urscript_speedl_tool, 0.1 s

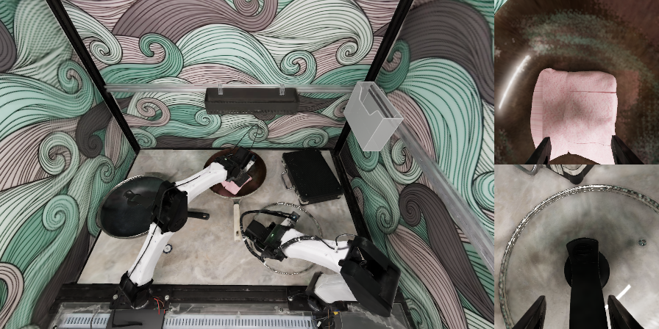R 129 805 336, 30 77 56, 77 15 -62, 59. L -47 791 614, 6 84 54, 72 34 -61, 54. Camera 880, -1 76 65, 100 1 0

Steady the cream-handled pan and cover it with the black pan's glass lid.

speedl(in_tool([0.026, -0.127, -0.142, 0.18, -0.34, -0.50]), a=5) # right
rq_move(90) # right
speedl(in_tool([-0.110, -0.127, -0.171, 0.32, -0.09, -0.71]), a=5) # left
rq_move(103) # left
